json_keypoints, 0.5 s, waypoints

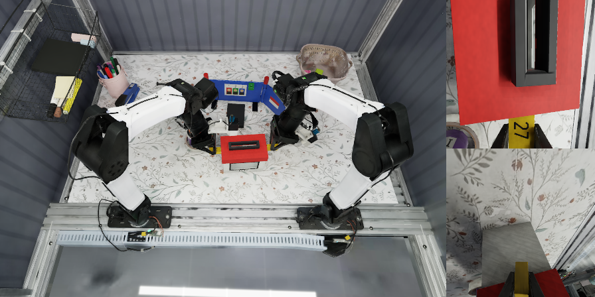R 212 -128 100, -26 32 -91, -96 -7 26, 9. L 199 72 103, -22 -35 -91, -97 -5 25, 21. Camera -196 23 840, 47 2 -88, 1 -100 -1
{"right": {"points": [243.9, -166.2, 209.5, 226.3, -127.2, 96.5, 198.1, -129.1, 104.0]}, "left": {"points": [225.4, 113.4, 212.7, 179.4, 70.5, 108.5, 219.1, 72.7, 98.2]}}

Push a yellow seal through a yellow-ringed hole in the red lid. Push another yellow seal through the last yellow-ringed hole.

{"right": {"points": [241.8, -161.5, 212.2, 219.7, -123.7, 100.0, 200.4, -125.0, 105.1]}, "left": {"points": [224.6, 114.0, 213.4, 187.8, 72.8, 106.4, 207.1, 74.0, 101.2]}}
